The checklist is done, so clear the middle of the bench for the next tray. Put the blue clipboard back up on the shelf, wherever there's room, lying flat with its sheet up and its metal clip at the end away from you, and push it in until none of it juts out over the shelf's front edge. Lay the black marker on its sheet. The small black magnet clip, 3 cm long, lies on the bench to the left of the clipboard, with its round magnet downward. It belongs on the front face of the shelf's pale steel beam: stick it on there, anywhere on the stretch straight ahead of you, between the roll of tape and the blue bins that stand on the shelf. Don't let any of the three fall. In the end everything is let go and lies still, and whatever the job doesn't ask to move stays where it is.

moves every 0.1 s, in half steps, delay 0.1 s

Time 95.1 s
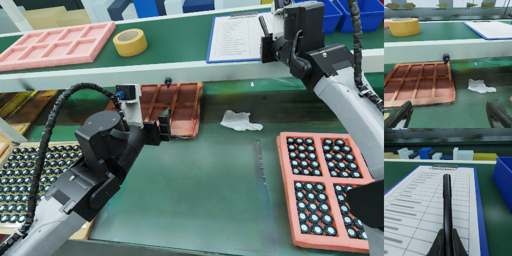C548 R546581399492528596600501508012 L463590350521519596598499479093

R500548504486500498500
R500548504486500498500
R500548504486500498500
R500548504486500498500
R500548504486500498500
R500546504486500498500
R500546502486500498500
R500544502488500497500
R500544502488500497500
R500544502485500496500
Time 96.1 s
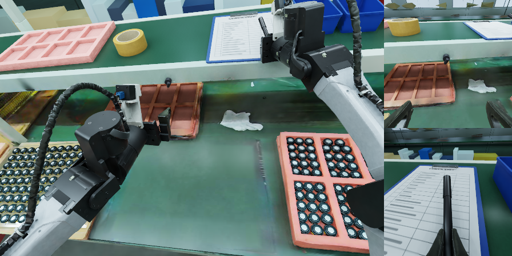C548 R546582399492528596600502508012 L463590350521519596598499479093

R500534498488500497500
R500534498488500497500
R500536498488500497500
R500536498488500497500
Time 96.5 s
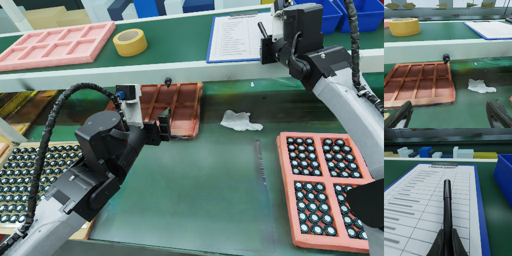C548 R546583399492529595600501508012 L463590350521519596598499479093

R500542500488500497500
R500546500488500497500
R498550502488500497500
R498554502488500497500
R500556502485500496500
R498556502485500496500
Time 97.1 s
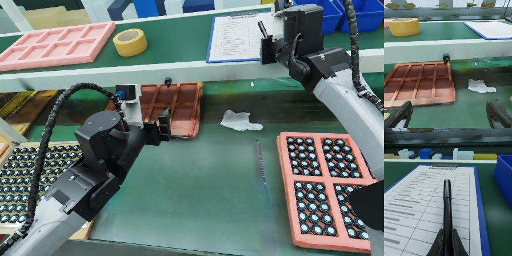C548 R546582399492527596600502508012 L463590350521519596598499479093

R498558502483500496500
R498558502483500496500
R498558502481500496500
R498558502481500496500
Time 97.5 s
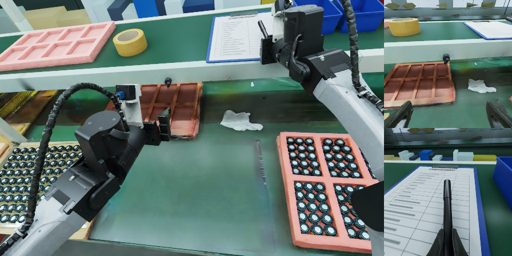C548 R546582399492526596600502508012 L463590350521519596598499479093

R500558502481500496500
R500558502481500496500
R498558502481498496500
R498558502481500496500
R498558502481500496500
R498558502481498496500
R500554502483498496500
R500550502483500496500
R502538500487500495500
R502524500490500497500
R502520500492500497514
R502514500494500497505
R504514502494500497510
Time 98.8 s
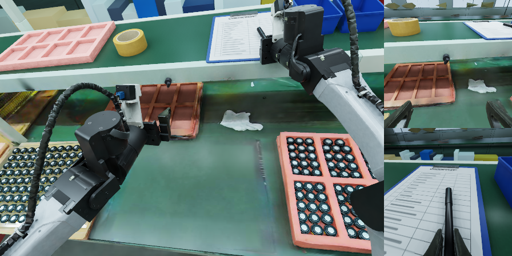C548 R545582399491526596600502509019 L463590350521519596598499479093

R504514502494500497505
R502514500494500497512
R504514500496502496507
R506514501496502496500
